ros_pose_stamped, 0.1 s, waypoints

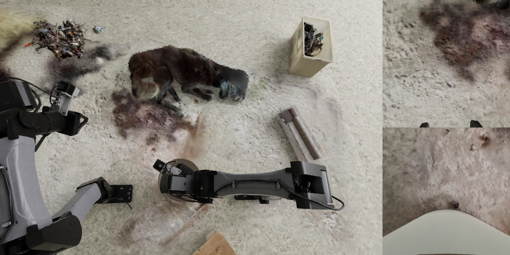R 61 44 81, 27 44 -86, 85 -52 0, 3. L 237 346 241, 47 -15 -87, -29 -96 1, 36. Camera -8 1 818, 34 -4 -94, -2 -100 4
right_pose: {position: {x: 0.0614, y: 0.0443, z: 0.0811}, orientation: {x: -0.842, y: -0.470, z: -0.232, w: 0.129}}
right_gripper: {position: 0.0031}
left_pose: {position: {x: 0.2372, y: 0.3460, z: 0.2413}, orientation: {x: 0.957, y: -0.138, z: 0.251, w: 0.041}}
left_gripper: {position: 0.0362}

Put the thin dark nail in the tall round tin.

right_pose: {position: {x: 0.0607, y: 0.0458, z: 0.0806}, orientation: {x: -0.842, y: -0.468, z: -0.235, w: 0.131}}
right_gripper: {position: 0.0000}
left_pose: {position: {x: 0.2361, y: 0.3459, z: 0.2404}, orientation: {x: 0.957, y: -0.145, z: 0.247, w: 0.044}}
left_gripper: {position: 0.0372}
